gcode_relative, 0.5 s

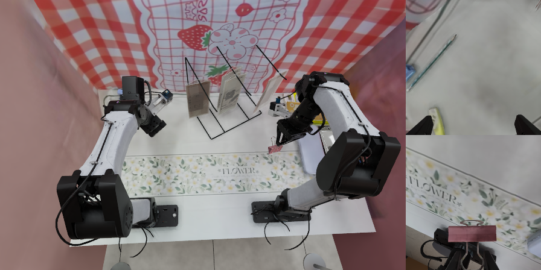R 218 -234 135, -28 23 -93, 28 -91 -31, 23. L 331 219 126, 41 -6 -91, -70 -65 -27, 82. Camera -30 55 799, 39 -3 -92, -4 -100 1

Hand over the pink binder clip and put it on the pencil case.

T1 G91 G1 X-5.2 Y-24.1 Z-4.4 A-5.3 B1.2 C12.0 S17.4
T2 G91 G1 X26.0 Y61.4 Z-7.7 A4.3 B11.9 C5.7 S82.6
